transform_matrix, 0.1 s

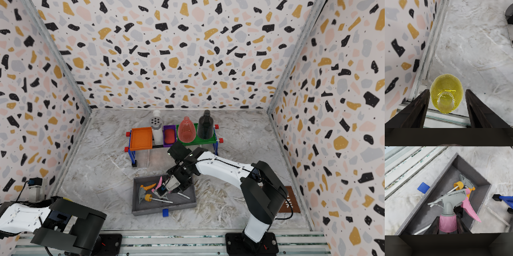R 189 20 103, -17 51 -84, 71 65 25, 30. L 133 472 117, 64 10 -76, 17 -98 1, 60. Camera -128 -58 873, 64 -2 -77, -1 -100 1
right matrix: -0.680 0.714 -0.166 0.189 0.560 0.652 0.511 0.020 0.473 0.255 -0.843 0.103; gripper: 0.030
left matrix: 0.750 0.175 0.638 0.133 0.141 -0.985 0.104 0.472 0.647 0.012 -0.763 0.117; gripper: 0.060

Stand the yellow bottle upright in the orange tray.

right matrix: -0.676 0.713 -0.184 0.184 0.558 0.659 0.504 0.026 0.481 0.238 -0.844 0.092; gripper: 0.000
left matrix: 0.749 0.175 0.639 0.133 0.141 -0.985 0.104 0.473 0.647 0.012 -0.762 0.117
